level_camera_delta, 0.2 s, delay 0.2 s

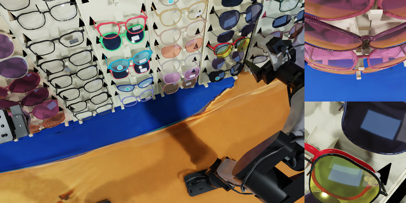R 323 566 373, -46 35 82, 73 -37 57, 80. L -346 497 132, -12 89 45, 96 -2 29, 92. Camera 801, 0 94 35, 100 0 0

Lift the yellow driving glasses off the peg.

R490506511499498502501 L500500500
